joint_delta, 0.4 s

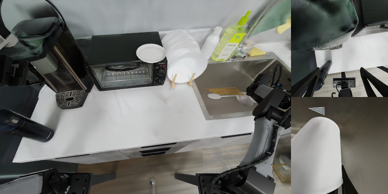R joints -36 174 137 -18 45 27, 436 -776 78, -8 -81 -58, -97 -8 25, 8. L joints 12 78 98 -85 6 12, 275 349 483, 43 -2 -90, -2 -100 1, 93. Camera 54 -5 744, 53 0 -85, 0 -100 0

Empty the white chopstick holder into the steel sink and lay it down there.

R503509495493499496492
